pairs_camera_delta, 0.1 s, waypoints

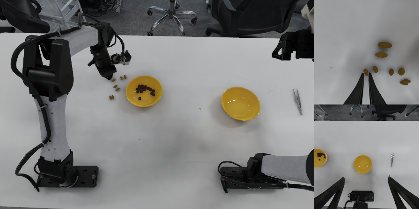R 364 -134 510, 0 -1 100, 100 1 0, 92. L -215 -125 852, 0 48 88, 49 77 -41, 9. Camera 715, -1 -46 -89

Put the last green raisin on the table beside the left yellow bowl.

R: position x=+0 y=+0 z=+0 rotation rx=+0.1 ry=+0.0 rz=+0.0 grip=+1 | L: position x=-2 y=+3 z=+1 rotation rx=+0.1 ry=+0.0 rz=+0.4 grip=-1
